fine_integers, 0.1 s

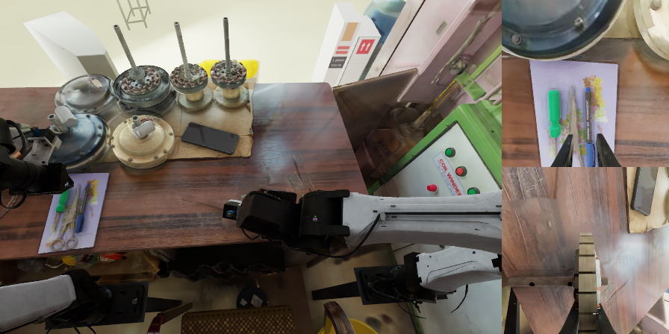R 182 -36 104, 57 15 -81, 82 -18 54, 14. L 267 466 96, 30 3 -95, 5 -100 -2, 24. Camera -26 36 652, 50 -6 -86, -6 -100 4
18156,-3624,10368,20723,18127,7952,1367,26707,46598,9624,-30798,-680,-4799,2382

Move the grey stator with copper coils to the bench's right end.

19076,-2878,13119,20694,17629,9067,0,28980,43201,15129,-30825,-638,-4458,2577
